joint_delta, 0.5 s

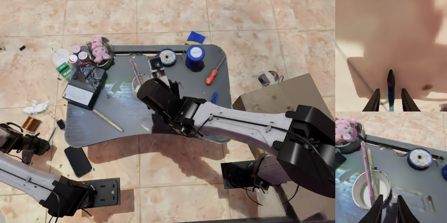R joints 55 100 54 -2 30 32, 323 20 353, 75 18 -63, 19 -98 -5, 22. L joints 55 156 73 -7 0 -101, 206 555 13, -1 -1 -100, 44 90 -1, 32. Camera 64 30 966, 25 -6 -97, -12 -99 3

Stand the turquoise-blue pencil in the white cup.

R499500500500499500501 L498501498508498498468
